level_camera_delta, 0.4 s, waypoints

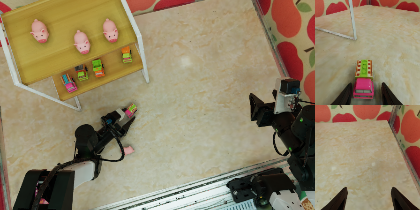R 318 587 138, -10 57 81, 99 -1 13, 70. L -113 753 102, 64 35 68, 73 -2 -68, 46. Camera 769, 0 98 19, 100 0 0

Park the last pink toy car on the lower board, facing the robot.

R500500500500500500499 L501493505505500498499
